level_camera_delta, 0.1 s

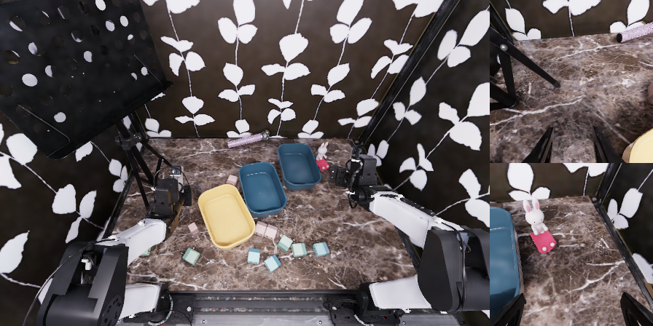R 403 637 477, 28 58 76, 96 -11 -26, 94. L -235 676 437, -8 51 86, 99 10 3, 41. Camera 789, 1 77 64, 100 -1 0

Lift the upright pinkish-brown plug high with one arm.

L507496464476481491499
